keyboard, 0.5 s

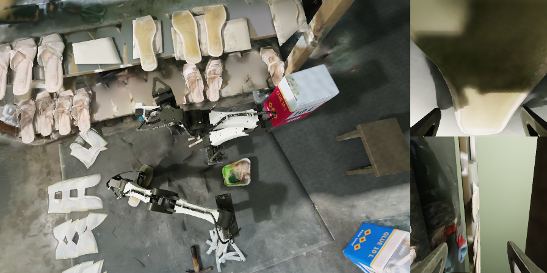R -171 680 358, -43 3 90, 0 -100 4, 70. L -412 1280 -34, -8 98 -20, 94 1 -35, 94. Camera 1294, 0 97 24, 100 0 0

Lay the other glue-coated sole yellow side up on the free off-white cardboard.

L> d2 f2 s1 k1 l1
